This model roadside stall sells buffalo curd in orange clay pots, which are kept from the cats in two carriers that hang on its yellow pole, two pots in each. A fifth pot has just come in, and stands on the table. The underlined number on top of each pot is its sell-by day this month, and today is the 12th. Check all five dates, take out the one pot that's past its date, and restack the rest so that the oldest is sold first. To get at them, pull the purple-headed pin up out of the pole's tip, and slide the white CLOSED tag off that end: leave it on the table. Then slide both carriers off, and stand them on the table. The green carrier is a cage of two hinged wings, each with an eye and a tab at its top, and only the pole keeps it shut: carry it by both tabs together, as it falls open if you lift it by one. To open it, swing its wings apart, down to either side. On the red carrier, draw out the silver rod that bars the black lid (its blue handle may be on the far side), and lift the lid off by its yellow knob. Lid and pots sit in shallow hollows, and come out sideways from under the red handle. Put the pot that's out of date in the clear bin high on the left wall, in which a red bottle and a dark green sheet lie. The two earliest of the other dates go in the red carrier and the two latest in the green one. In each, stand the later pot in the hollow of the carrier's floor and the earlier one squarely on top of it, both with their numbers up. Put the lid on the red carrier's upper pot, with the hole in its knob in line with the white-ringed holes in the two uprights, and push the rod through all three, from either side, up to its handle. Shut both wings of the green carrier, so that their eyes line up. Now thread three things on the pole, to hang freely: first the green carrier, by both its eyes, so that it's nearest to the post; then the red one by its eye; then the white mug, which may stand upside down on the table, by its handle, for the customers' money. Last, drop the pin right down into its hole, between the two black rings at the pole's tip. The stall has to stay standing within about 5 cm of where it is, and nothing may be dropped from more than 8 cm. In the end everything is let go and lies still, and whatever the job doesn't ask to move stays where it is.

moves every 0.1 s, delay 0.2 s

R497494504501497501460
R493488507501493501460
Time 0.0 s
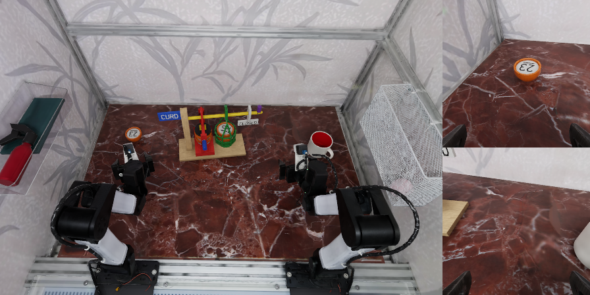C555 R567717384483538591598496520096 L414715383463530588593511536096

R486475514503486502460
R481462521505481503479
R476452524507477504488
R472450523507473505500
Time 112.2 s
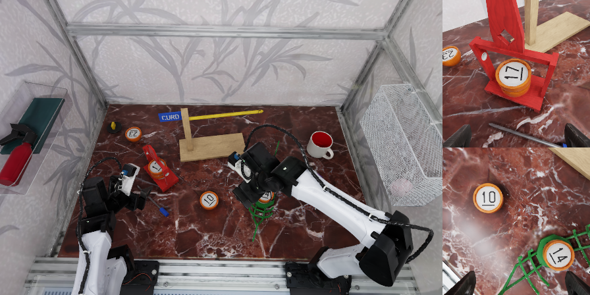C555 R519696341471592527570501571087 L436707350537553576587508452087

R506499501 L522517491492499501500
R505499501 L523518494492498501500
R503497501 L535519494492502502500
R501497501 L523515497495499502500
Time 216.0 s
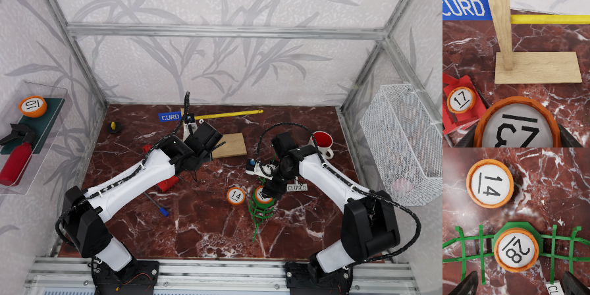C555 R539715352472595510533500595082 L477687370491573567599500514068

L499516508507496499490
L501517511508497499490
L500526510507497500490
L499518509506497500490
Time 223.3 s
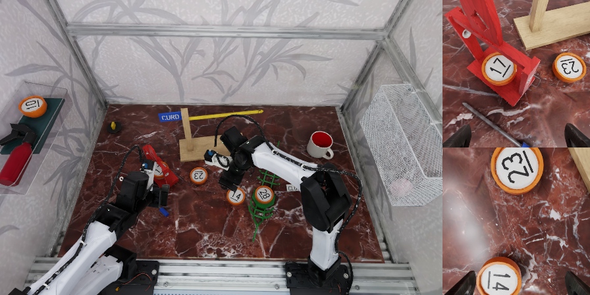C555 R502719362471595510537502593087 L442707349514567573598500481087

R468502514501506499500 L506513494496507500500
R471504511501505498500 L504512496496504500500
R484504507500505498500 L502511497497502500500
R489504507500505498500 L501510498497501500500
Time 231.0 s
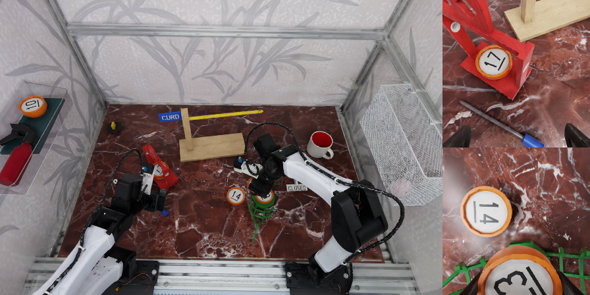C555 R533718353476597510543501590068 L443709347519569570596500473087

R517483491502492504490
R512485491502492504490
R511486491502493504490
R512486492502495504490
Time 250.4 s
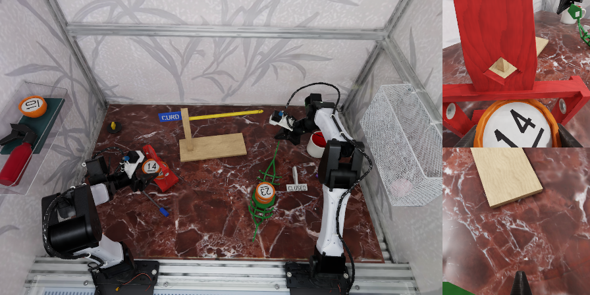C555 R555718408436575514522500598000 L438713372573532560563500423068

L502513511499495502490
L502515509499496502490
L501514508500496502490
L502516507500496502490
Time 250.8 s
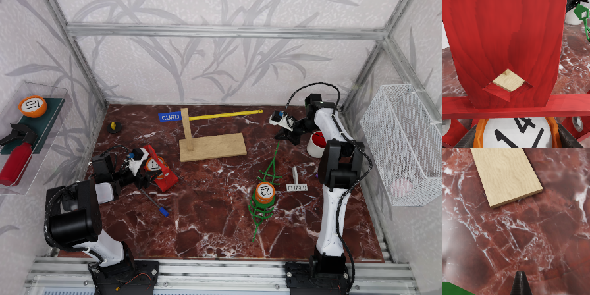C555 R555718408436575514522500598000 L440715375572532562565500424068

L502516505500497502490
L500516504500497502490
L499516504500497502490
L499515503500497502490
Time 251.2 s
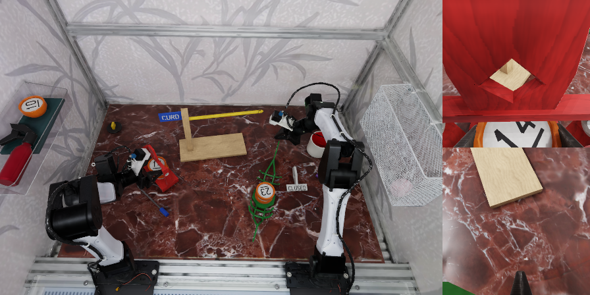C555 R555718408436575514522500598000 L441718376572532562565500424068

L499512502499497502490
L500510502499497502490
L500509502499497502490
L500508502500497502490
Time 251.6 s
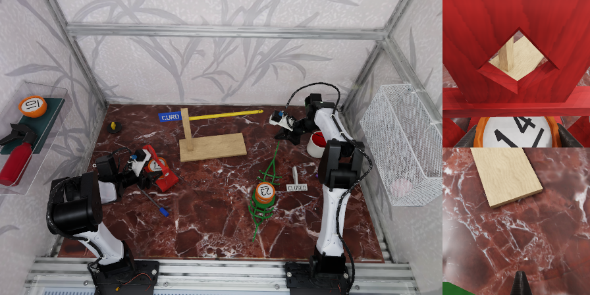C555 R555718408436575514522500598000 L441719376572532562565500424068

L499508501500497502490
L499508501499498502490
L499505501
L500502501
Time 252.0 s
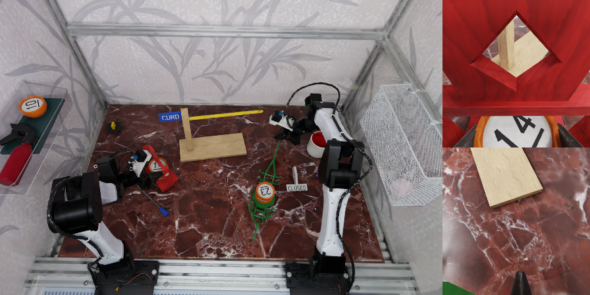C555 R555718408436575514522500598000 L441721376570533563567501425068

hold
hold
hold
hold
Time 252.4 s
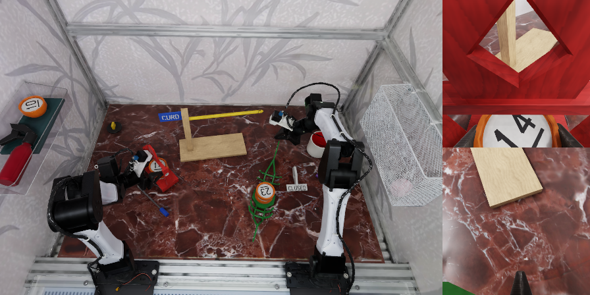C555 R555718408436575514522500598000 L441721377570534563567501426068

R499502492 L500501500500500500516
R498505484 L500501500500500500516
R496503477 L500501500500500500512
R495488477
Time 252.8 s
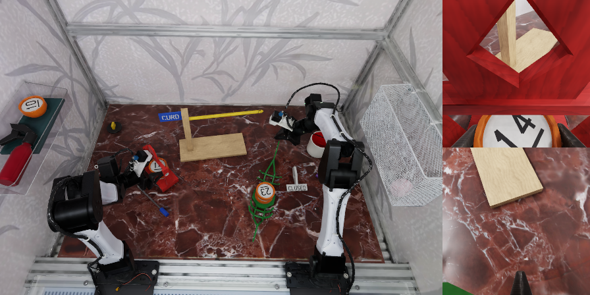C555 R555722406436576512522503598000 L441721377570533564567502426082

R493465484507501500500
R492455483507500500500
R490454480505500500500 L493499493
R489458477503500500500 L487498487
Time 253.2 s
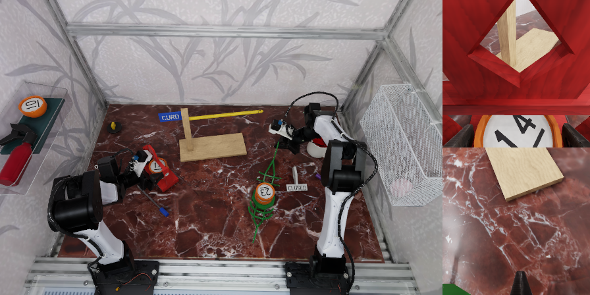C555 R554720400436576512523503597000 L441721377570533564567502426082

R488461468 L478495477
R487461462 L472490470
R489468467 L480489473
R488470465 L485491471500504498500
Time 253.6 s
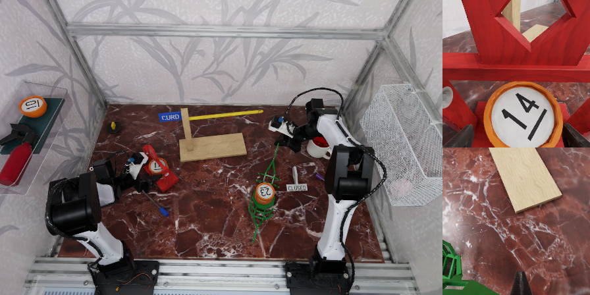C555 R551710393435575515523501597000 L433721373567535566570502428082

R488473462 L488493471499505497500
R490479465 L489492476499504497500
R489478464 L495490485501504498500
R488479461 L503490490502505498500
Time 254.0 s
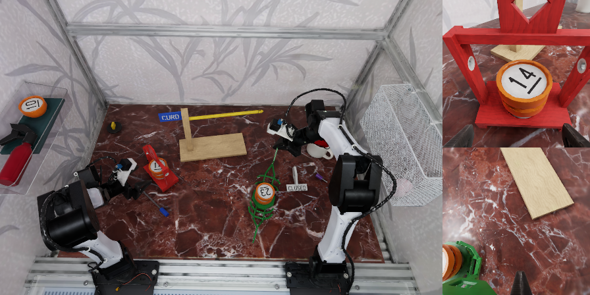C555 R547703384435575513522502597000 L426721366566536566570501429082

R490484465 L504490493502504498500
R490484466 L502489496502503498500
R491487469 L500489498503502498500
R491491468 L499488499503501498500
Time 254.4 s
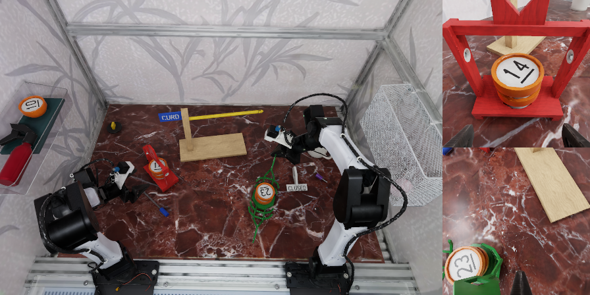C555 R544699374435575513522503598000 L427721364568537563568500426082

R493491476 L500490499502501498500
R494492481 L500494500
R496494484 L500497500
R496496483
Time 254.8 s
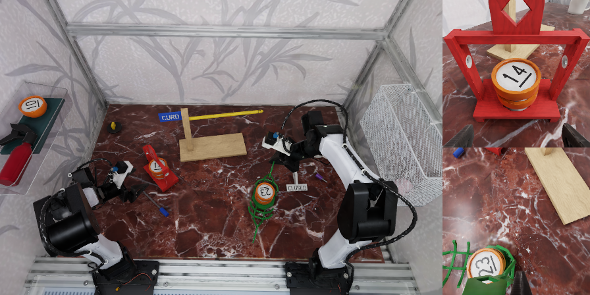C555 R541698366435575512522503597000 L427718364570534563567501426082

R496495485
R496494486503500500500
R496494487503500500500
R496495487
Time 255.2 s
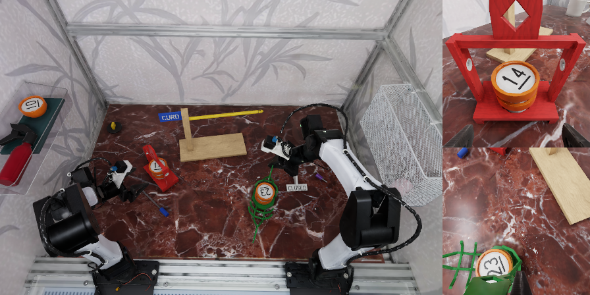C555 R540698362436575512522504597000 L427718364570534563567500425082

R496495487503500500500
R498495490503500500500
R499495493503500500500
R499495495503500500500
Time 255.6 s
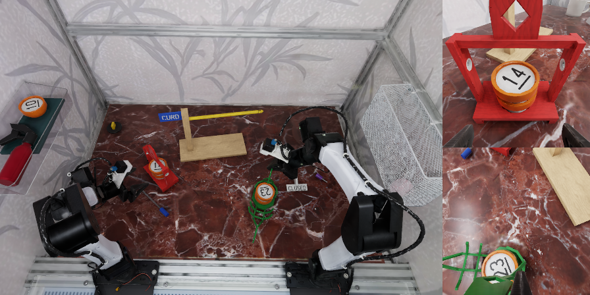C555 R539698360435575512522504597000 L427718364570534563567500425082

R499496495
R499496495
R499496494
R499496496
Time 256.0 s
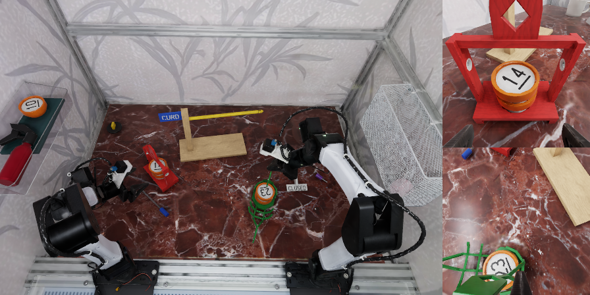C555 R539698360435575512522503597000 L427718364570534563567500425082

R500497498
hold
hold
hold
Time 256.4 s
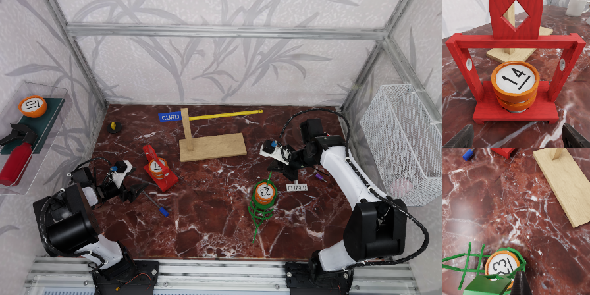C555 R539696359435575514522501598000 L427718364570534563567500425082

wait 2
R504495501
R508490503
R512485505
R514481507
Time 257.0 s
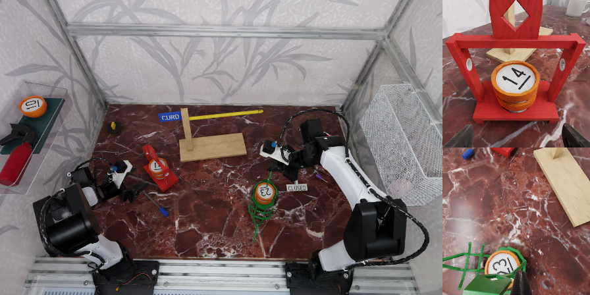C555 R539697358435575513522502598000 L427718364570534563567500425082

R514481507
R513485505
R512487504497498500500
R513487504497498501500
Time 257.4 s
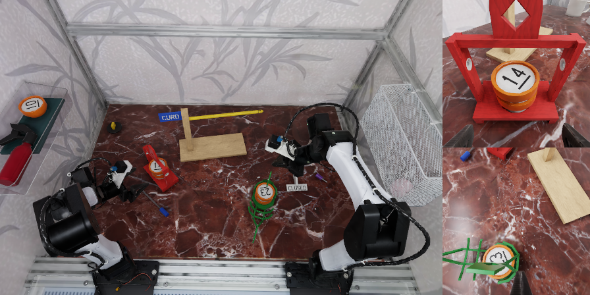C555 R543690361436575517523498597000 L427718364570534563567500425082

R508489497497499501500
R504492490497499501500
R498495482497499501500
R496494479
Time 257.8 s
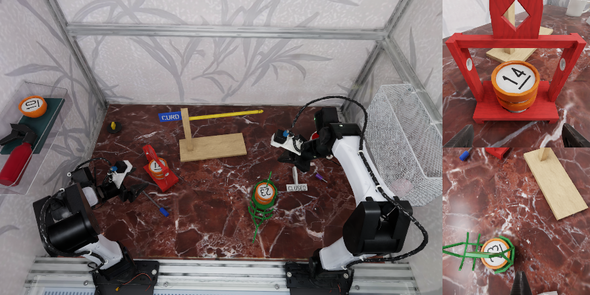C555 R546687361437576516524500597000 L427718364570534563567500425082

R492494468499501500500
R488496461498501499500
R486497456497502498500
R487497459498504498500
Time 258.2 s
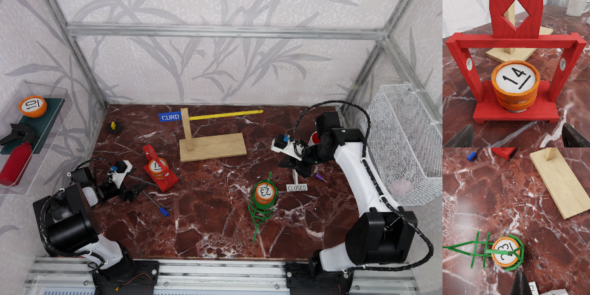C555 R544686352437576515523500597000 L427718364570534563567500425082

R488499460497505497500
R488501461497505497500
R488501463497506497500
R488502463497507497500
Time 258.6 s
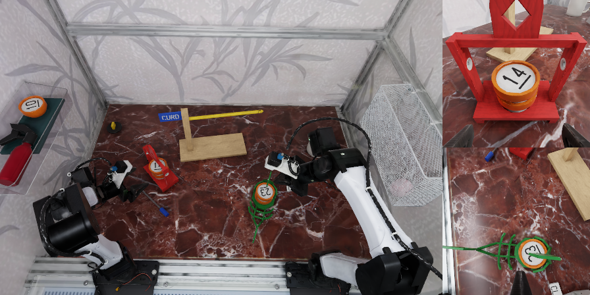C555 R539684337439578515523500597000 L427718364570534563567500425082

R493501477497507498500
R492506479497507497500
R490511478497507496500
R485516470497506495500
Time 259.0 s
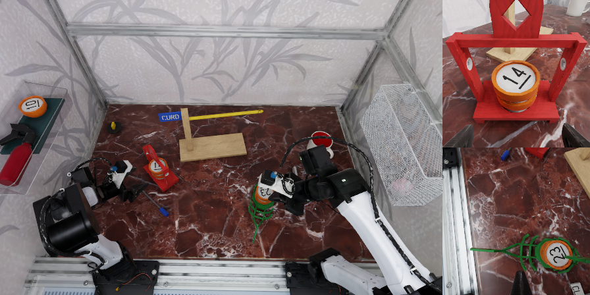C555 R535684326441579516526500597000 L427718364570534563567500425082

R491509481499507497500
R490511487500510497500
R488517488500511497500
R482523480500509496500
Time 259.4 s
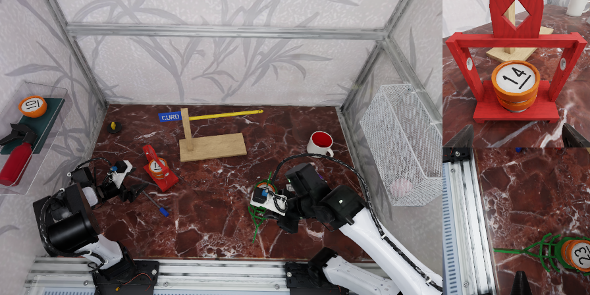C555 R531689315445582513526502597000 L427718364570534563567500425082

R488515491500509498500
R486512494501511499500
R484514492502512499500
R485512491502508499500
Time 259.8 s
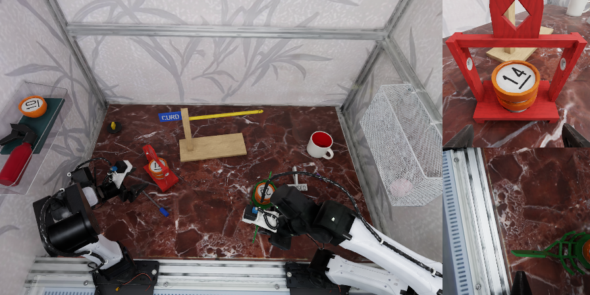C555 R527696307450585512528503596000 L427718364570534563567500425082

R485512492501509499500
R484511494502511500500
R482520489501509499500
R484526490501509499500
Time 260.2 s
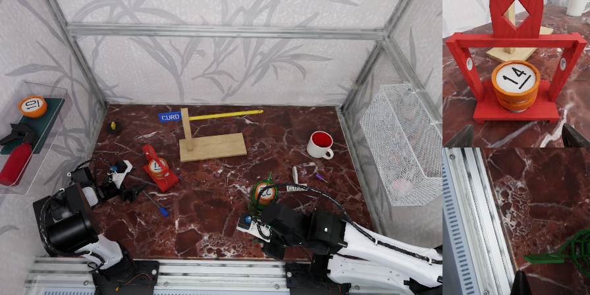C555 R523701300452587514530502595000 L427718364570534563567500425082

R488527500502510500500
R489524505502509502500
R490517508503508504500
R489509508503506505500
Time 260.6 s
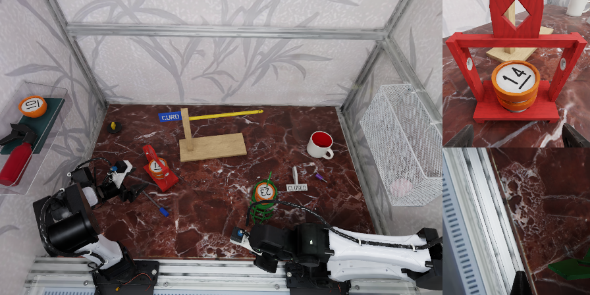C555 R521711295458590514534501594000 L427718364570534563567500425082

R490507506503504504500
R490506506502503504500
R492508505502503503500
R493508505502503502500
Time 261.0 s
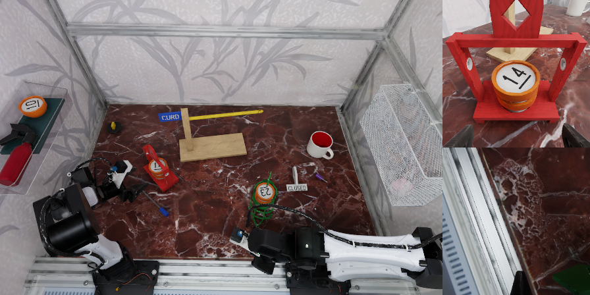C555 R521715296456589516538502593000 L427718364570534563567500425082

R493507505502503502500
R493507505502502502500
R493507505502502502500
R494505504502502501500
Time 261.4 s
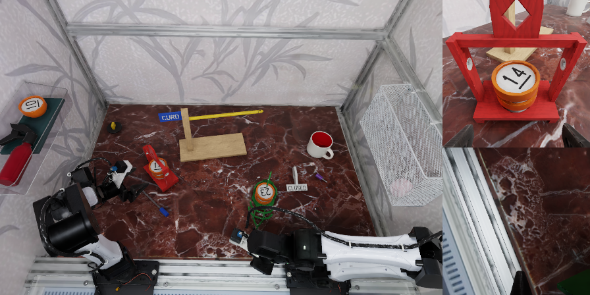C555 R520718296456588517539502592000 L427718364570534563567500425082

R494502504503502501500
R494500504503501502500
R495499505503501501500
R496499505
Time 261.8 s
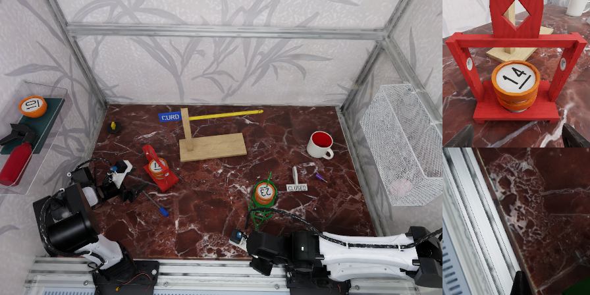C555 R520720296456588517539502592000 L427718364570534563567500425082

R496499505
R496498504
R496498503
R497498502
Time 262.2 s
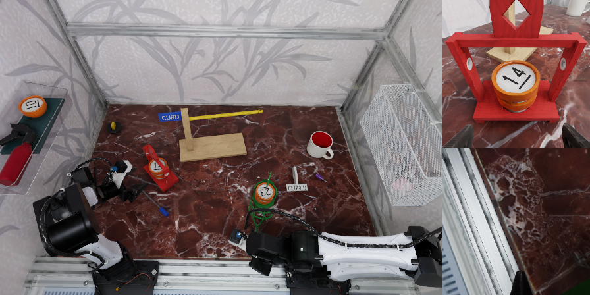C555 R520720297456588519540500592000 L427718364570534563567500425082

R498498501
R498498500
R499498500
R499498500
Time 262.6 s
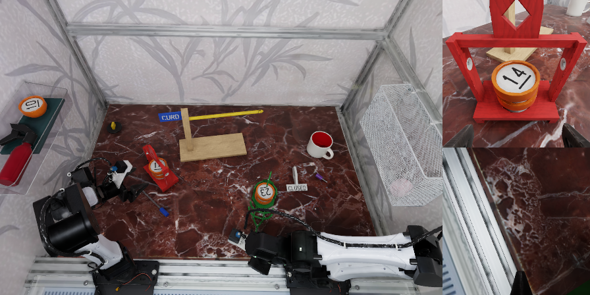C555 R519720297456588520541500591000 L427718364570534563567500425082

R499498500
R499498500
R499498500
R499498500
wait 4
R502502507
R504504515499499500500
R505500519
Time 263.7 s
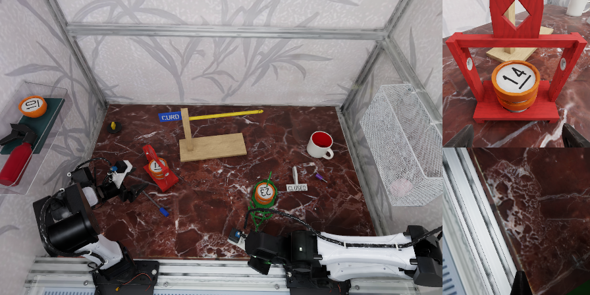C555 R519720297456587520540500591000 L427718364570534563567500425082

R505495517499496500500
R504487513500494501500
R504478512500494501500
R506473514500495501500
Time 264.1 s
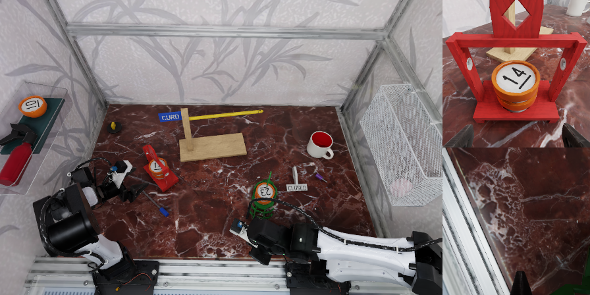C555 R521719305457588521543500590000 L427718364570534563567500425082

R508472515499495500500
R511473520498495499500
R513474523498494498500
R514479525497494497500
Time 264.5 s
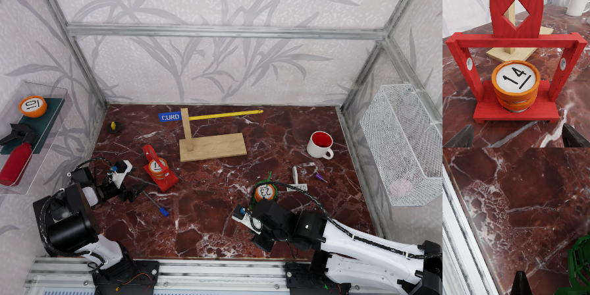C555 R522708313454586523544499590000 L427718364570534563567500425082

R513483524497492497500
R510492513496492498500
R509494514496492498500
R510494518496492499500
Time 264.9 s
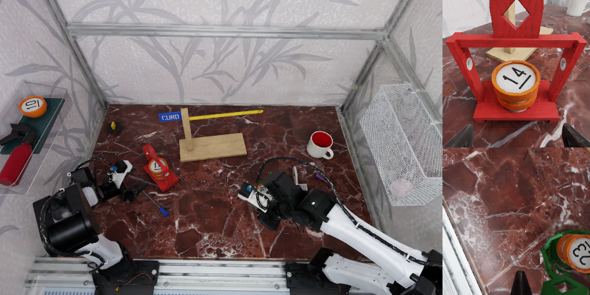C555 R527700326456586525546498589000 L427718364570534563567500425082

R507495516497493500500
R507496518498494501500
R505499514497493501500
R504499515497494501500
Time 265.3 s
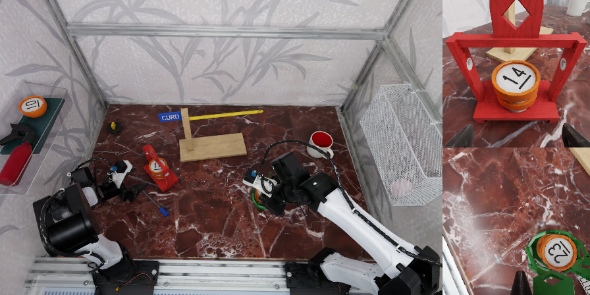C555 R530697334457587523544497590000 L427718364570534563567500425082

R503499512497495501500
R502500507497495501500
R501501505497495502500
R501502504496496502500
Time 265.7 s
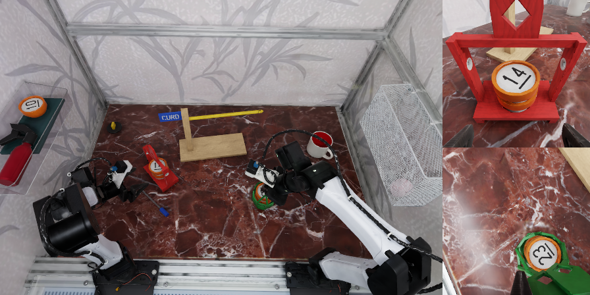C555 R532697341457588523542497591000 L427718364570534563567500425082

R501503502496496502500
R500502502497497502500
R500502501497497502500
R500501502497497502500
